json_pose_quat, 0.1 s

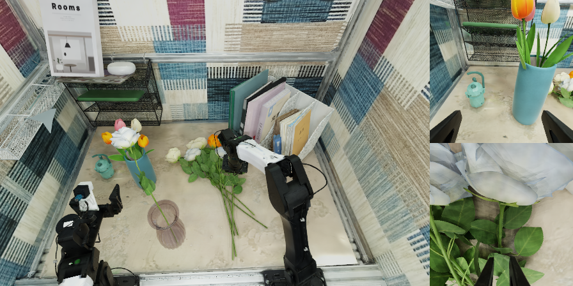R 417 -143 45, 23 -6 -97, -20 -98 2, 20. L 265 324 197, 100 1 -10, 1 -100 0, 92. Camera -109 -34 886, 63 -3 -78, -4 -100 0
{"right": {"position": [0.417, -0.143, 0.045], "rotation": [0.019, 0.988, -0.097, 0.116], "gripper": 0.020}, "left": {"position": [0.265, 0.324, 0.197], "rotation": [0.002, -0.740, -0.006, -0.672], "gripper": 0.092}}

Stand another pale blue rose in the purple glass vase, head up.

{"right": {"position": [0.416, -0.141, 0.030], "rotation": [0.015, 0.989, -0.085, 0.120]}}
